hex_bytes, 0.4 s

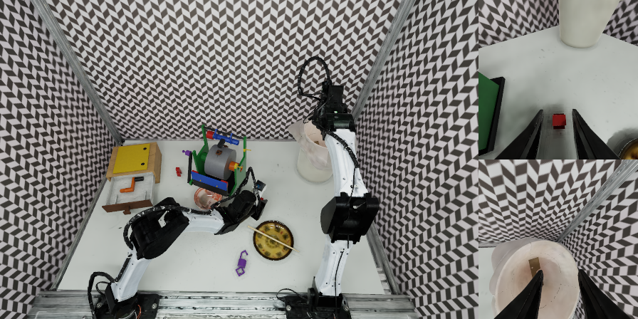R 332 550 655, 44 50 74, 87 -43 -23, 50. L 78 843 476, 55 50 67, 77 -1 -64, 42. Camera 887, -1 78 63, 100 1 0

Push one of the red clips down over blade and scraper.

80080080080080080075D8078058037F680C7FDFFF
